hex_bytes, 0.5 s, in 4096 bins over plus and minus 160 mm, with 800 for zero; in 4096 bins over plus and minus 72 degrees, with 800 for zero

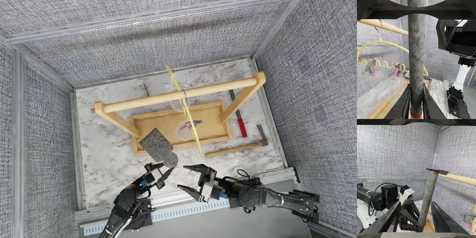R 15 658 -37, -94 -22 27, 30 -13 94, 59. L -26 765 7, 81 -15 56, 57 -2 -82, 22. Camera 1168, 0 97 23, 100 0 0

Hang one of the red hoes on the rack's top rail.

8008008008008008005997E57F08028067F37F8FFF
